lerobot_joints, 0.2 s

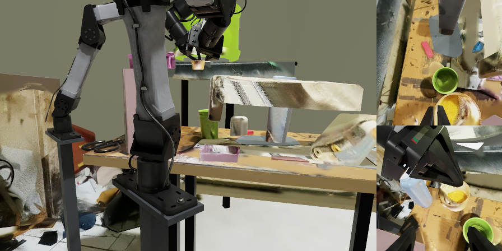R joints 20 81 74 -29 -41 -10, 331 -70 290, 35 83 -43, 84 -48 -25, 60. L joints -35 115 129 -67 9 9, 394 -2 278, 39 -47 -79, -75 -66 2, 6. Camera -265 -733 238, 63 75 -20, 77 -64 1
{"right_j1.pos": 19.7, "right_j2.pos": 80.6, "right_j3.pos": 74.1, "right_j4.pos": -28.5, "right_j5.pos": -41.1, "right_j6.pos": -9.6, "right_grip.pos": 66, "left_j1.pos": -35.5, "left_j2.pos": 115.1, "left_j3.pos": 129.3, "left_j4.pos": -66.8, "left_j5.pos": 9.5, "left_j6.pos": 9.1, "left_grip.pos": 6}

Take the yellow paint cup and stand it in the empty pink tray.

{"right_j1.pos": 22.1, "right_j2.pos": 80.8, "right_j3.pos": 69.4, "right_j4.pos": -17.6, "right_j5.pos": -36.1, "right_j6.pos": -9.4, "right_grip.pos": 67, "left_j1.pos": -35.4, "left_j2.pos": 115.3, "left_j3.pos": 129.0, "left_j4.pos": -69.2, "left_j5.pos": 12.8, "left_j6.pos": 10.6, "left_grip.pos": 1}
